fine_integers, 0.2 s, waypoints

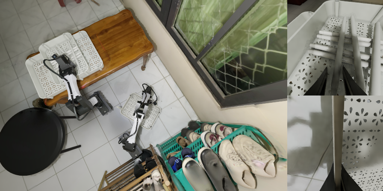R 389 7 63, -3 -18 -98, -93 -36 10, 4. L 8 577 529, -17 74 -65, 98 21 -3, 33. Camera 236 -124 1402, 12 16 -98, 79 -62 0
38899,666,6334,24519,-16707,1124,392,761,57663,52945,-15050,-18342,-6655,3310

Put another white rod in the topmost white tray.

38709,-185,5450,24177,-16975,1464,0,3668,55980,58302,-15633,-17456,-7612,3396
